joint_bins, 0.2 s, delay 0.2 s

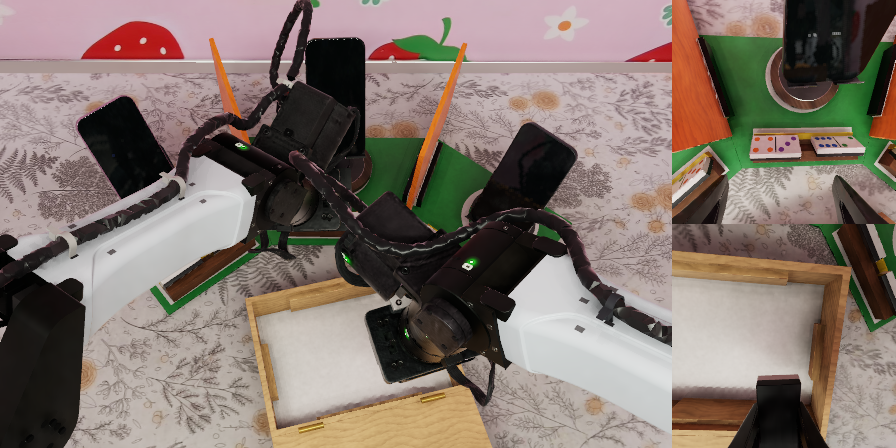R joints 46 98 74 -53 8 26, 266 -68 116, 25 6 -97, 30 -95 2, 27. L joints -34 123 95 -33 -12 -29, 453 48 90, 51 -9 -85, -4 -100 8, 76. Camera 6 7 759, 53 0 -85, 0 -100 0

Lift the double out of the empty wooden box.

131 112 106 163 130 131 52 135 118 125 118 157 121 203
